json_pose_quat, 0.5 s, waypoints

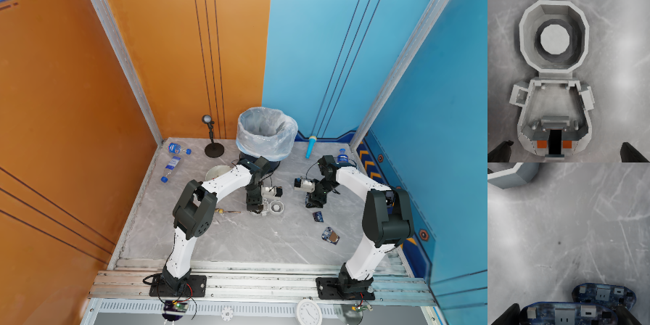R 340 -227 56, 5 27 -96, 96 -27 -3, 72. L 310 7 69, -4 -25 -97, -100 5 2, 86. Camera -119 75 865, 64 0 -77, 1 -100 1
{"right": {"position": [0.340, -0.227, 0.056], "rotation": [0.094, -0.791, -0.597, -0.101], "gripper": 0.072}, "left": {"position": [0.310, 0.007, 0.069], "rotation": [0.102, 0.686, -0.716, 0.080], "gripper": 0.086}}

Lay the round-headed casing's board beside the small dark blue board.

{"right": {"position": [0.338, -0.305, 0.051], "rotation": [0.065, -0.808, -0.580, -0.077], "gripper": 0.065}, "left": {"position": [0.322, -0.043, 0.068], "rotation": [0.067, 0.698, -0.710, 0.063], "gripper": 0.087}}
